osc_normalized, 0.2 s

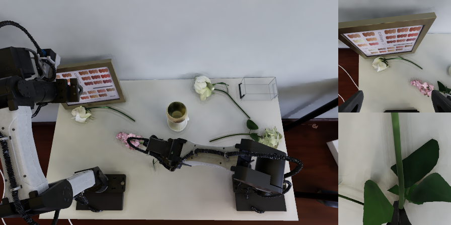R 118 37 16, 15 16 -98, 92 -38 7, 1. L 277 351 307, 44 -3 -90, 0 -100 3, 94. Camera -4 -2 910, 32 4 -95, 0 -100 -4

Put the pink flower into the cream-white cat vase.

[0.011, 0.003, 0.140, 0.029, -0.001, -0.005, 1.00, 0.000, 0.000, 0.000, 0.000, 0.000, 0.000, -1.00]
